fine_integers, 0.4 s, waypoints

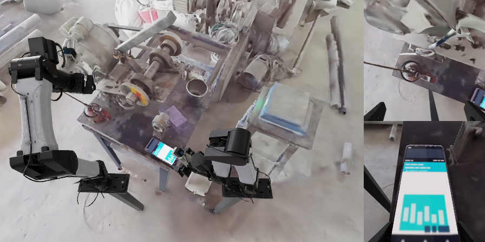R 122 1 6, 42 78 -46, 89 -45 4, 76. L 278 354 324, 50 1 -86, -1 -100 -2, 95. Camera -194 -44 892, 51 2 -86, 3 -100 -1
12202,115,623,-19643,-12336,-12200,7582,27804,35440,32436,-30213,286,-8151,9460

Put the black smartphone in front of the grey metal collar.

12367,1121,-177,-19218,-12744,-11925,3514,27798,35436,32436,-30215,287,-8149,9460
